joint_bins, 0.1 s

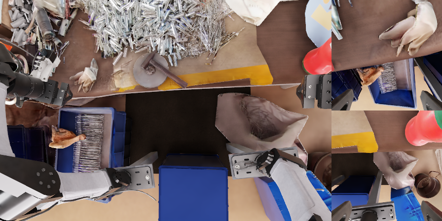R joints -31 68 71 -82 -3 -23, 187 -331 200, 19 -3 -98, -13 -99 1, 91. L joints 25 104 84 -66 0 47, 316 390 107, 6 5 -100, -37 -93 -7, 91. Camera 146 -23 699, 10 11 -99, -14 -98 -13

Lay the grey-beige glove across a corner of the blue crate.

128 128 128 128 128 128 255 121 135 133 130 131 142 255
